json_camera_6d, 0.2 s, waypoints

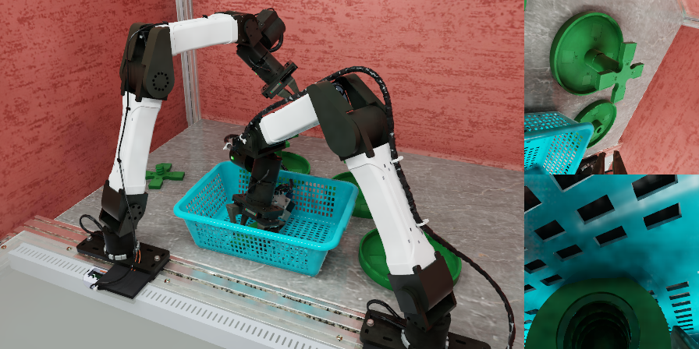R -28 142 969, -23 94 25, 70 33 -64, 74. L 95 -175 1064, 71 65 27, 70 -68 -22, 7. Camera 618, -1 -87 -49
{"right": {"position": [-0.028, 0.142, 0.969], "rotation": [0.681, -0.027, 0.731, 0.696, 0.333, -0.636], "gripper": 0.074}, "left": {"position": [0.095, -0.175, 1.064], "rotation": [-0.038, -0.341, 0.939, 0.703, -0.677, -0.217], "gripper": 0.007}}

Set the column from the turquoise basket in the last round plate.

{"right": {"position": [-0.032, 0.141, 0.971], "rotation": [0.679, -0.039, 0.733, 0.696, 0.352, -0.626], "gripper": 0.061}, "left": {"position": [0.095, -0.176, 1.063], "rotation": [-0.038, -0.341, 0.939, 0.703, -0.677, -0.218], "gripper": 0.006}}
